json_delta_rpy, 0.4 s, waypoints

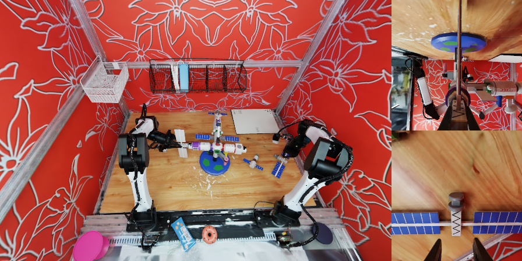R 319 -447 73, 7 7 -100, 76 -65 1, 37. L 349 164 143, -12 -88 -46, 99 -13 -2, 16. Camera -148 96 863, 64 -2 -77, -3 -100 1

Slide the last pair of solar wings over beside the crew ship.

{"right": {"position": {"x": -0.2, "y": 0.1, "z": 0.0}}, "left": {"position": {"x": -0.1, "y": 1.0, "z": 3.6}, "rotation": {"roll": -0.1, "pitch": -6.4, "yaw": 0.3}, "grip": 0.00}}
